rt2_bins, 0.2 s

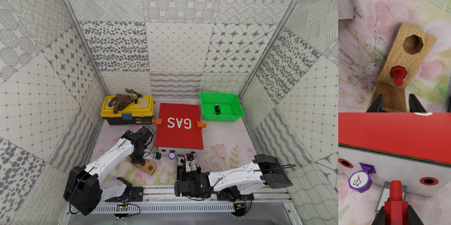R 131 -35 123, 85 15 -50, 18 -98 1, 25. L 161 218 97, 1 -3 -100, -99 12 -2, 34. Camera -132 80 886, 63 -2 -77, -1 -100 2

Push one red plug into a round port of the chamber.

0 130 119 117 130 139 114 255 128 128 128 128 128 128 160
